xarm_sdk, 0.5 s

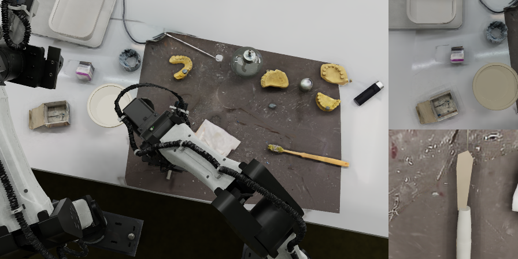R 186 88 16, -1 0 -100, -1 -100 0, 29. L 261 339 310, 47 -1 -88, -2 -100 0, 94. Camera 4 -10 1101, 23 5 -97, 22 -98 0
right.set_servo_cartesian([185.7, 87.7, 16.3, -179.8, 0.4, -0.8])
right.set_gripper_position(263)
left.set_servo_cartesian([261.1, 338.8, 309.6, -179.9, -28.2, -1.1])
left.set_gripper_position(850)

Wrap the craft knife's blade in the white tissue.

right.set_servo_cartesian([183.3, 83.9, 8.1, -180.6, 0.6, -0.9])
right.set_gripper_position(133)
left.set_servo_cartesian([261.0, 338.7, 309.6, -180.0, -28.2, -1.0])
